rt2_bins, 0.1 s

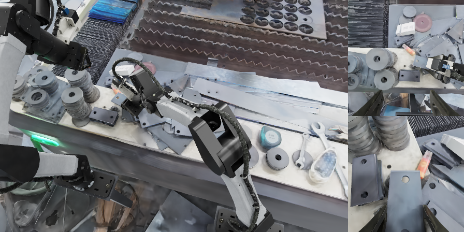R 306 234 62, 17 72 -68, 97 -26 -3, 49. L 275 331 287, 45 2 -90, 2 -100 -1, 66. Camera -60 -54 753, 45 13 -88, 27 -96 0

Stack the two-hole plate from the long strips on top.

0 128 128 128 128 128 128 174 128 128 128 128 128 128 74
